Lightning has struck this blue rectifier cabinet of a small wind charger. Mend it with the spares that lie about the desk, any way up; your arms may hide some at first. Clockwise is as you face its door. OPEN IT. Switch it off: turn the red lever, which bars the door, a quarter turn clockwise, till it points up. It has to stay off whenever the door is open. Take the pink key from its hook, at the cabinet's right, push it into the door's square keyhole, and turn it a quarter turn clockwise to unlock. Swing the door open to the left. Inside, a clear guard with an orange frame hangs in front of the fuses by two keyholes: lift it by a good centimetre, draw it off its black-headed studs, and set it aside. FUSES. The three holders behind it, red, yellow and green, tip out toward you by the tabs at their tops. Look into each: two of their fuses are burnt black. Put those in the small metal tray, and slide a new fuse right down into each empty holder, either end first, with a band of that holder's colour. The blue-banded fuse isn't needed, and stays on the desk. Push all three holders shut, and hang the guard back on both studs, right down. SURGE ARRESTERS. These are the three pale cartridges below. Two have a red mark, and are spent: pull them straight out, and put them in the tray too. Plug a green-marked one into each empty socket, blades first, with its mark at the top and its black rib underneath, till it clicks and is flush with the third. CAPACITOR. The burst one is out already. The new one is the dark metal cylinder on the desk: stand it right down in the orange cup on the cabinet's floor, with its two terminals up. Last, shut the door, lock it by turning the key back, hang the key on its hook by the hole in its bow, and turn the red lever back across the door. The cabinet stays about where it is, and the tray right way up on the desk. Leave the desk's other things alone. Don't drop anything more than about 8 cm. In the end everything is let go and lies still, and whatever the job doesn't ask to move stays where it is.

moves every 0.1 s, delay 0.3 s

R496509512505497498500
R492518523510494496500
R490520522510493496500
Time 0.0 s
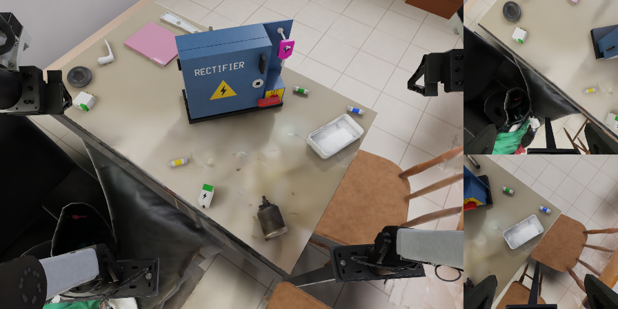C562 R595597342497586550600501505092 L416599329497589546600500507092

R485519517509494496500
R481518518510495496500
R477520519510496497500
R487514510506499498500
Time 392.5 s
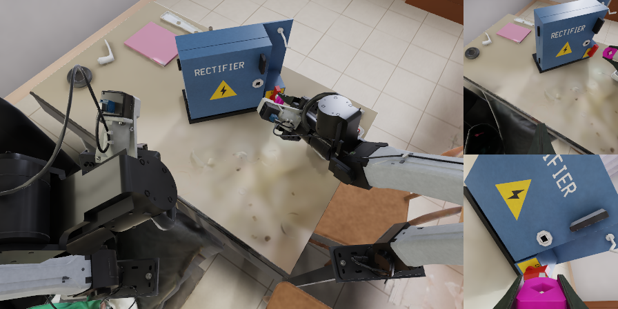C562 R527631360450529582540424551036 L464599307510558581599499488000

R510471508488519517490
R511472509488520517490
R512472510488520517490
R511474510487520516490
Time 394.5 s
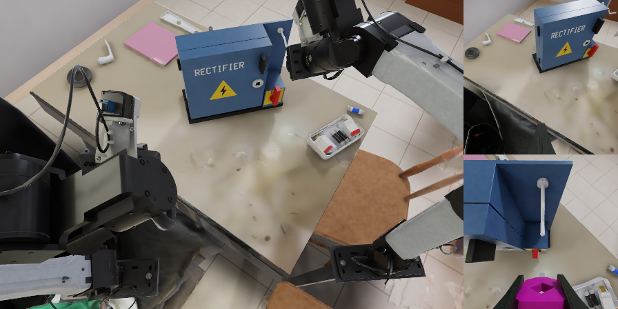C562 R536615372483575564596499527036 L464599307510558581599499488000

R502497508
R503497505
R503498502
R503497501
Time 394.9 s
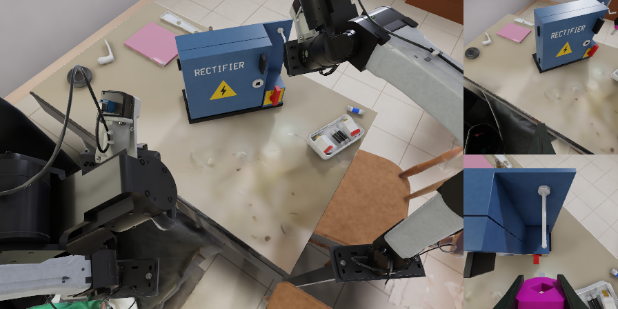C562 R535615375483575564596500526036 L464599307510558581599499488000

R503497501
R503497501
R503497501
R502497501
R501499500
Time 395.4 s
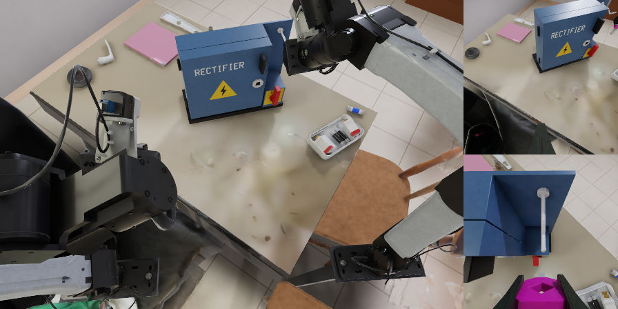C562 R535616376483575564597500526036 L464599307510558581599499488000

R501499500
hold
hold
hold
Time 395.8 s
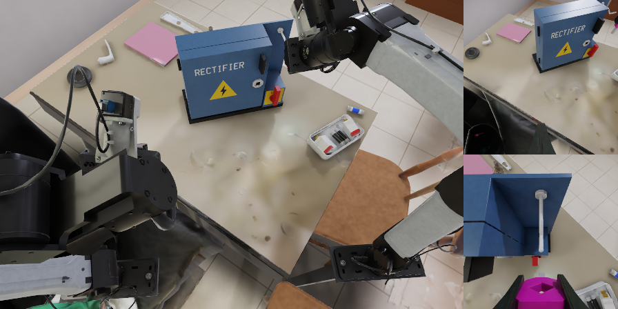C562 R535615376483575564597500526036 L464599307510558581599499488000

hold
R499500505499500500490
R497500511498500500490
R495501515497500500490
R494503515496499500490
R494503515496499500490
R494502515497499500490
R495502510
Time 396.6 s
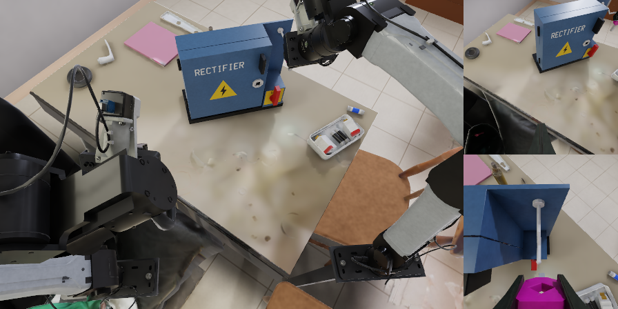C562 R535615379484577562597500525036 L464599307510558581599499488000

R496503507
R497503506
R498503505
R498505505
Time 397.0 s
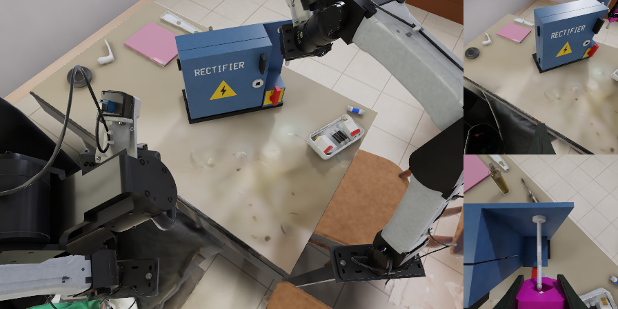C562 R534615384484579560597501525036 L464599307510558581599499488000

R497506506
R497505505
R497505506
R497505507
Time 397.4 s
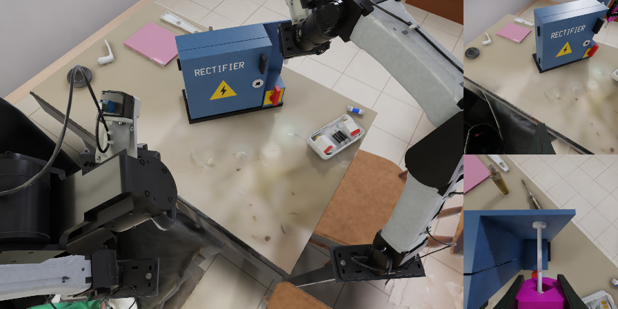C562 R533615386484579560597501526036 L464599307510558581599499488000

R498505505
R499504503
R499502502
R499502501
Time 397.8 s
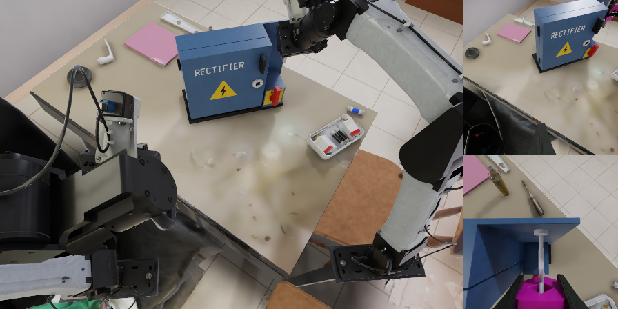C562 R533616388484579559597501526036 L464599307510558581599499488000

R499502501
R499502501
R499502501
R499502501
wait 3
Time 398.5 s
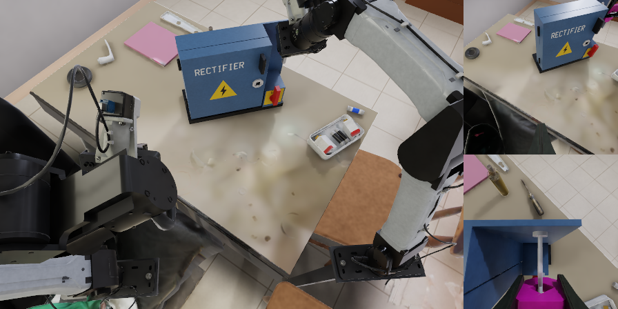C562 R532617388484579559597501526036 L464599307510558581599499488000

R499502501
R499505501
R500508501
R501512499
R501514498497500499490
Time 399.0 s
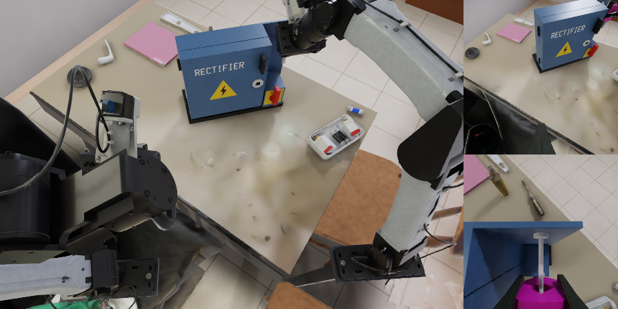C562 R532617389483578560597501526036 L464599307510558581599499488000

R502514496496500498490
R502513496496500498519
R502512496497500498519
R502511496497500498514
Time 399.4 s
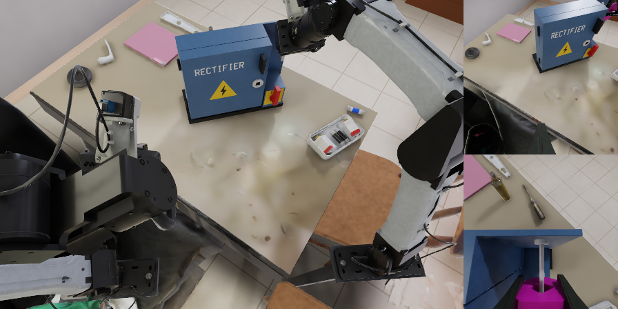C562 R532617390482577561597502526036 L464599307510558581599499488000

R502510495497500498500
R502509496497500499500
R502508496
R501497491
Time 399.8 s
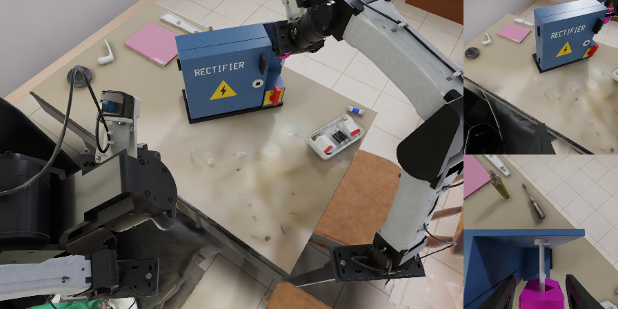C562 R532617390482578561597502526054 L464599307510558581599499488000

R501485485
R501474483
R502463483504500502500
R501454485507500503500
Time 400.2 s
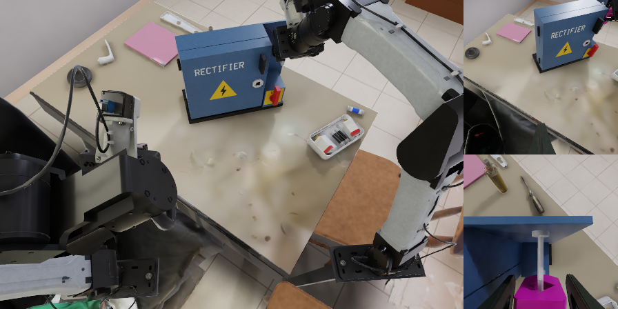C562 R532620388484580558597501526054 L464599307510558581599499488000

R499447486509500504500
R498450489509500505500
R499457492508501504500
R499466495507501504500
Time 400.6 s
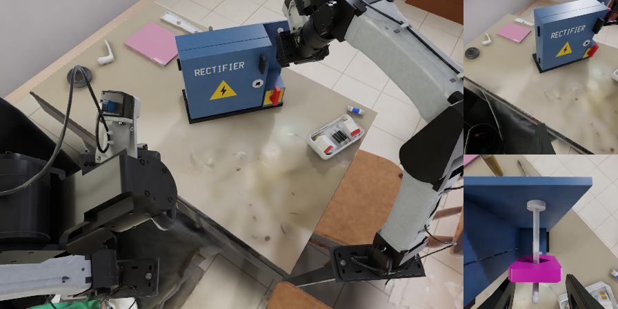C562 R535620383486584552596499527054 L464599307510558581599499488000

R498470497507501504500
R498472497507501504500
R498472497507501504500
R498472497507501504500
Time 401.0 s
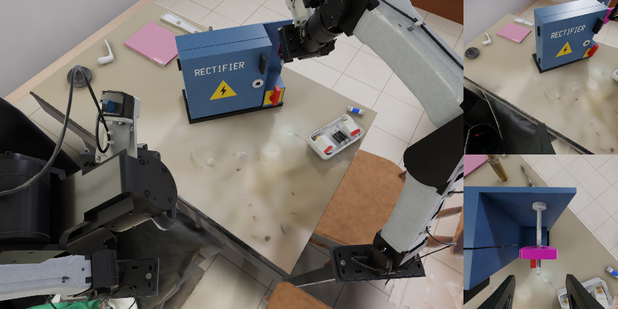C562 R535615381485583553596500527054 L464599307510558581599499488000

R498475498507501503500
R499482499505501502500
R500493501
R500500502
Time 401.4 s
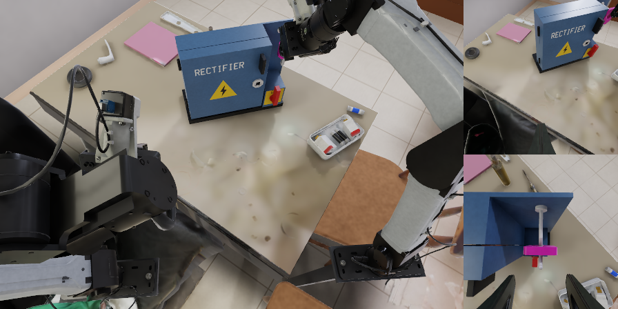C562 R534611380484581556596501527054 L464599307510558581599499488000

R500503502
R499503502
R499503501
R499503501
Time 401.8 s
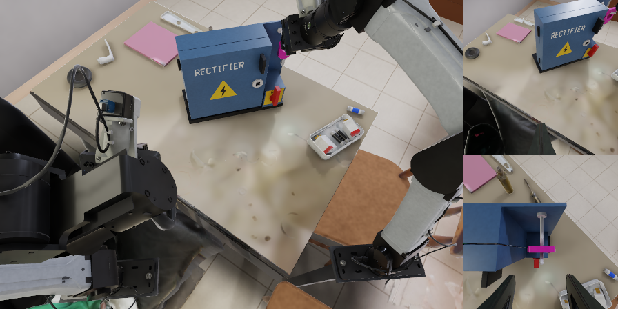C562 R534607380483579559596501526054 L464599307510558581599499488000

R499503501
R499503501
R499503501
R499503501
R499503501
R499503501
R499503501
R499503501
R500503501
R500503500
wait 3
R502484497507499502500
R503466494514497505500
R508462486518496505500
R512459481521495506500
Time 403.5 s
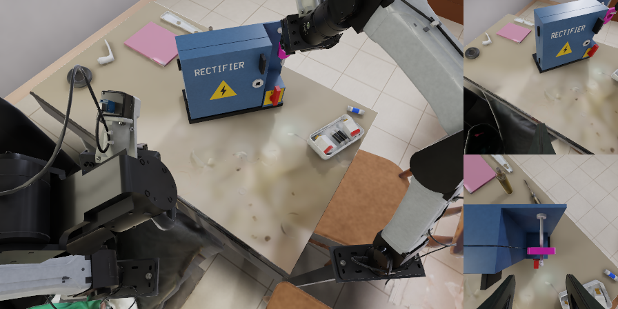C562 R534607381483578560597501526054 L464599307510558581599499488000

R515472479521495505460
R516489479520495504460
R516513479518495502467
R516528477517495502485
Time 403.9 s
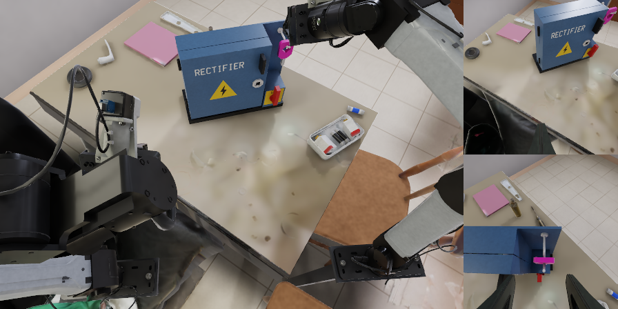C562 R534595380474560575595504529044 L464599307510558581599499488000

R514541478512495500500
R513546479508495499500
R511547483506496499500
R510547484504497499500
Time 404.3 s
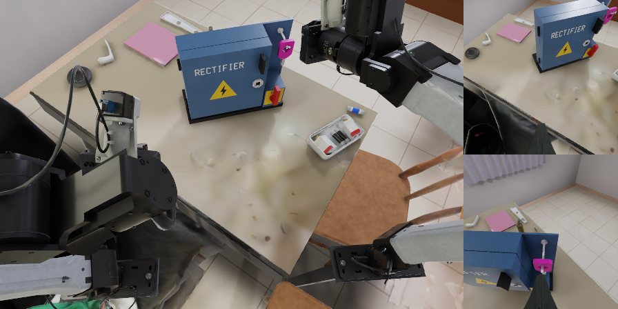C562 R537597375467536587594503534000 L464599307510558581599499488000

R510547486503497499500
R510546487502497499500
R509547488501498498500
R507548488500498498500
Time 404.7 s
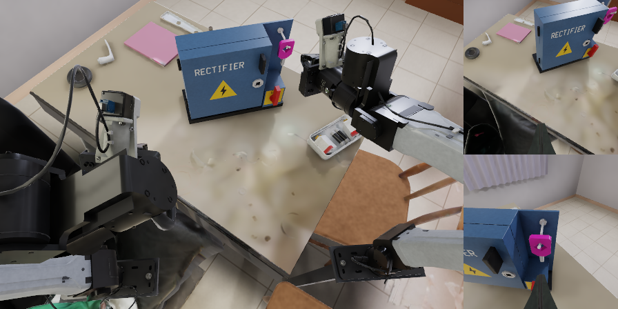C562 R539609372465528589593502536000 L464599307510558581599499488000

R507552490499498497500
R505555492497498496500
R505551494496498496500
R504543496497499497500
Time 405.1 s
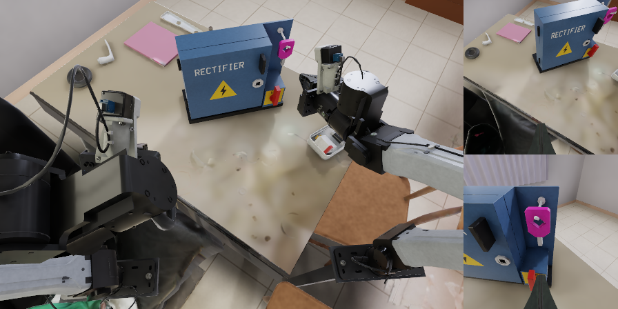C562 R541621369464522591593502537000 L464599307510558581599499488000

R504536496497499497500
R505529495497499497500
R503521499497498497500
R501515503498498498500
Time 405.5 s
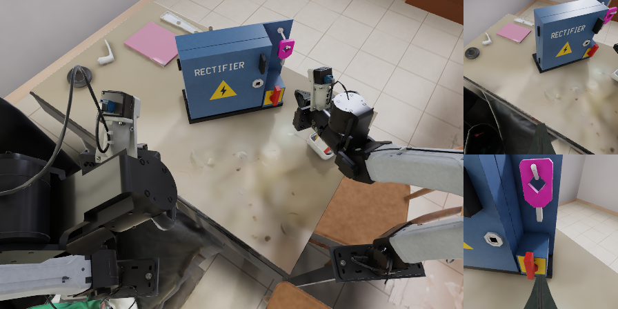C562 R541636368463522590593501537000 L464599307510558581599499488000

R500512505
R499507506
R498502507
R498499509
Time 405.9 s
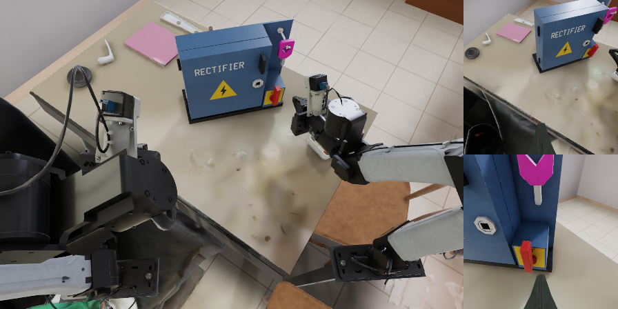C562 R541642369464525590593501537000 L464599307510558581599499488000

R497498510
R499498508
R500497505
R501496503
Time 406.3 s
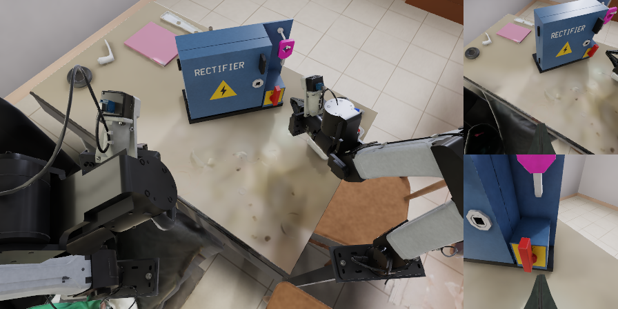C562 R540645371463526589593501538000 L464599307510558581599499488000

R501496503
R501496503
R501496503
R500497502
R499498501
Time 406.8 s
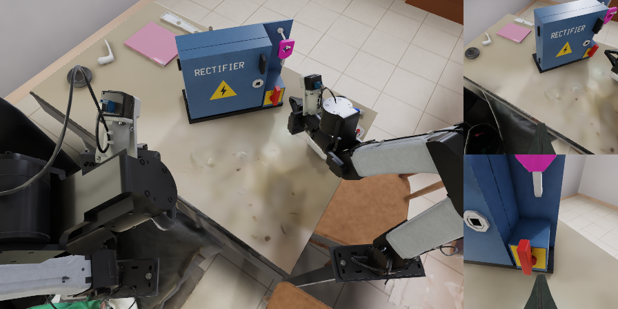C562 R540645372463526589593501538000 L464599307510558581599499488000

hold
hold
hold
hold
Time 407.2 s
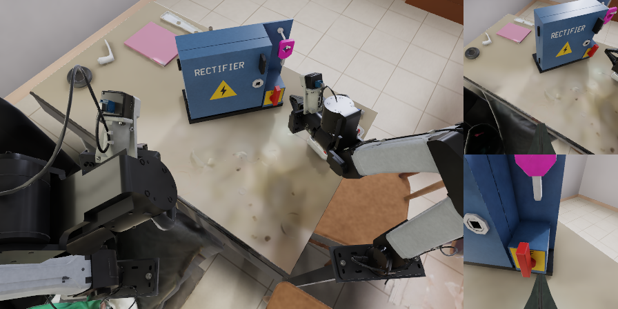C562 R540644372462525589592500539000 L464599307510558581599499488000

R499501506
R497503511
R497503509
R497504507
R496503507
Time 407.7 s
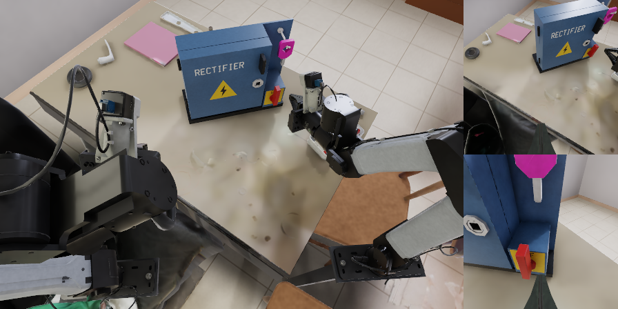C562 R540644373462525589592500539000 L464599307510558581599499488000

R496502509
R497502506
R498502505
R498503505
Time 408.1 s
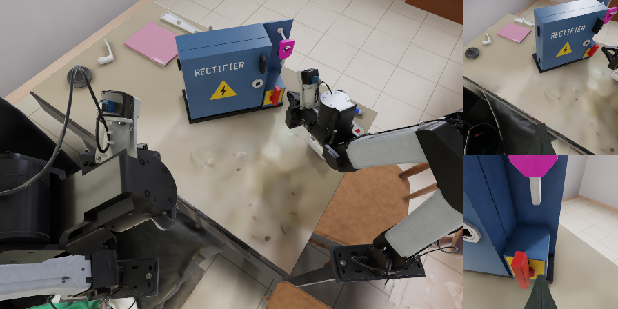C562 R538645377462525589592500539000 L464599307510558581599499488000

R497504507
R497503507
R498502504
R499502501
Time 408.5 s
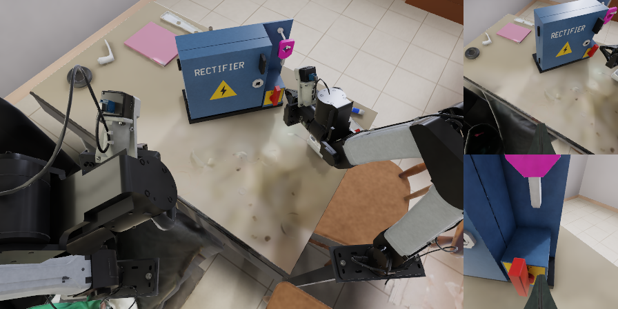C562 R538645378462525589592500539000 L464599307510558581599499488000

hold
hold
hold
hold
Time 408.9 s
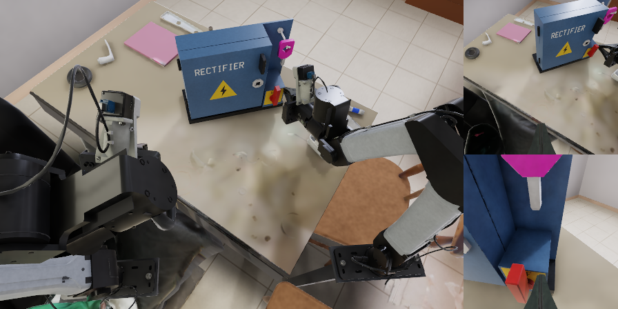C562 R537646380462525589592500539000 L464599307510558581599499488000

R490499496500498499500
R481496493500495500500
R476496491500495500500
R473498490499495500500
R475503490498497499500
R471507488497497499500
R473507488497496500500
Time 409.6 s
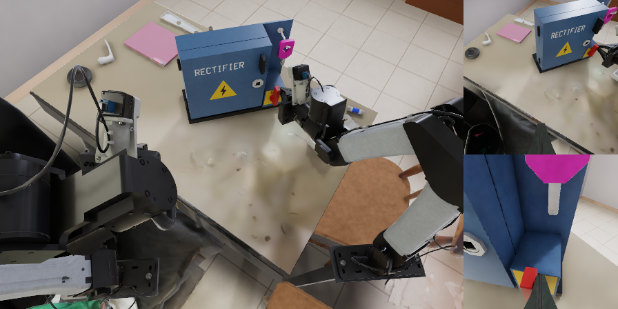C562 R533645379460524589591500541000 L464599307510558581599499488000

R474512488497496501500
R478515489496497501500
R478517489496498501500
R482515489496497501500
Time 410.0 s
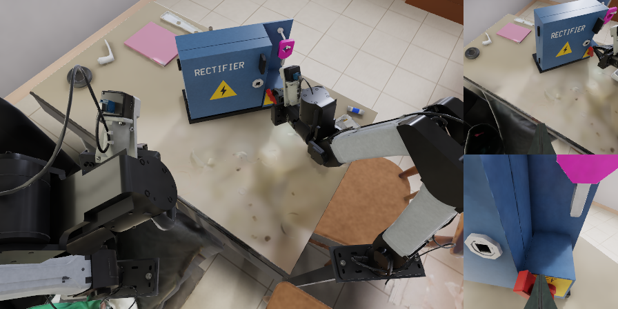C562 R529645379462525589592497540000 L464599307510558581599499488000

R486515490496498502500
R488515491496498501500
R489518491495499501500
R490519491495499500500
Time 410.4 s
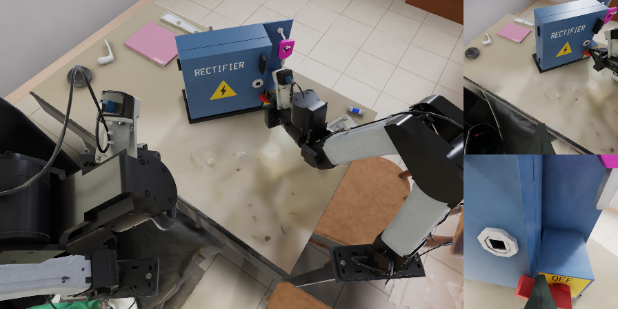C562 R526647378462525589592497539000 L464599307510558581599499488000

R491520491496500500500
R492518491496500500500
R494517492495499500500
R496514492496499500500
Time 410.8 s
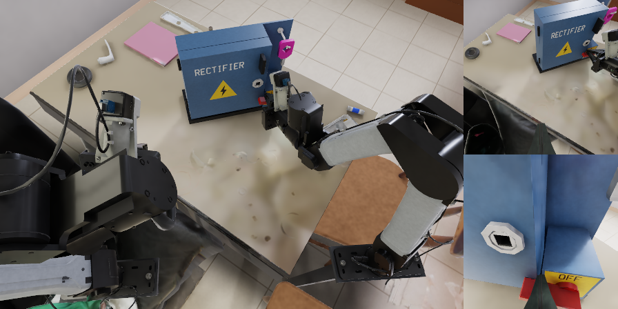C562 R524649378462525589592498539000 L464599307510558581599499488000

R496513493496499500500
R497513493496499499500
R497513493496499499500
R498512493496500499500
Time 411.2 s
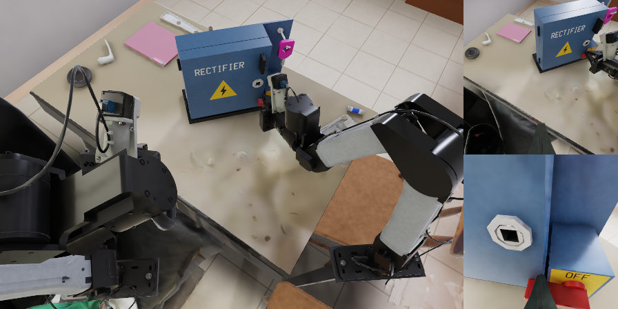C562 R522650377462525589592499540000 L464599307510558581599499488000

R499511494497500499500
R500510495497500499500
R501510496497500499500
R500510496497499498500
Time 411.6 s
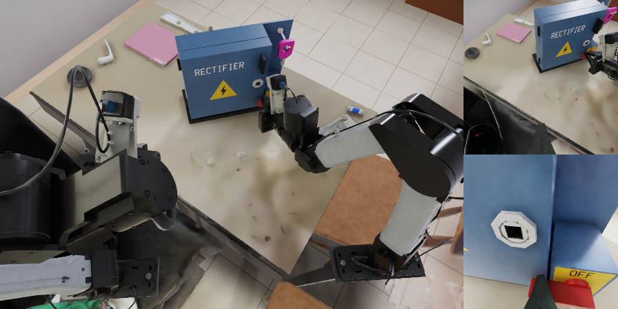C562 R522651377462525589592500540000 L464599307510558581599499488000

R506503485498500498500 L500500500500500500540
R512496474499500499500 L500500500500500500540
R517489464500501499500 L500500500500500500540
R521482464 L500500500500500500540
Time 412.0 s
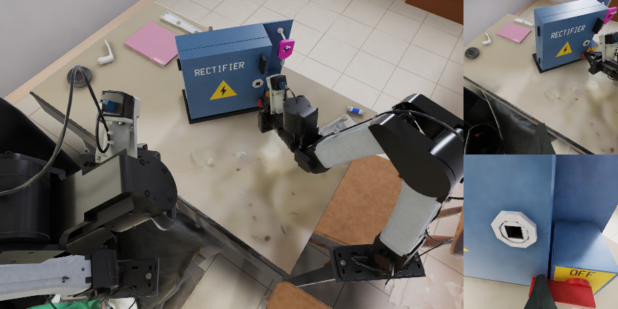C562 R522651376462525589592501539000 L464599307510558581599499488009

R519459473506503503540 L500500500500500500540
R518446479508504505540 L500500500500500500524
R517449482508504505540 L500500500500500500508
R514461490507504504540
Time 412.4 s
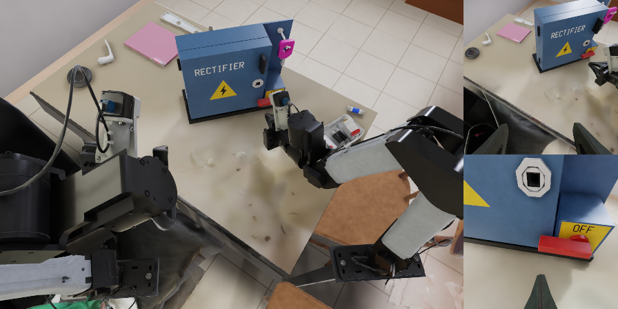C562 R525654364461533586591499542009 L464599307510558581599499488076

R513467492505504504540
R512471492504504502523
R512468492505504503508
R511467494506504504500
